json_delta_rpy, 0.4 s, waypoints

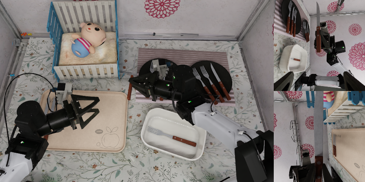R 369 -8 215, 36 91 -21, -8 -20 -98, 13. L 267 115 233, 44 -89 -13, 1 -14 99, 88. Camera 5 0 858, 45 -3 -89, -1 -100 3

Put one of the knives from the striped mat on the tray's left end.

{"right": {"position": {"x": -49.4, "y": 8.1, "z": 32.5}, "rotation": {"roll": 10.1, "pitch": -3.3, "yaw": 8.8}, "grip": 0.00}, "left": {"position": {"x": -20.8, "y": -43.0, "z": 20.6}, "rotation": {"roll": -8.3, "pitch": 0.3, "yaw": -7.8}}}
